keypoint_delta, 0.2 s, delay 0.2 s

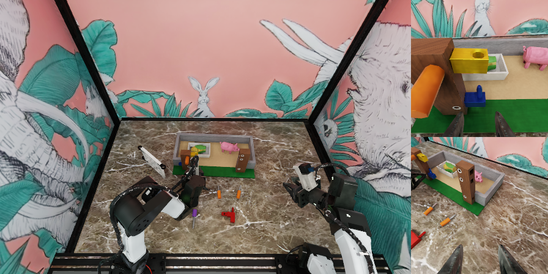R 320 692 349, -45 51 74, 86 0 52, 42. L -42 808 476, 5 30 95, 100 0 -5, 36. Camera 884, 0 77 64, 100 -1 0

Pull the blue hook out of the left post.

R500500500500500500500500500 L501502509487498502511498500
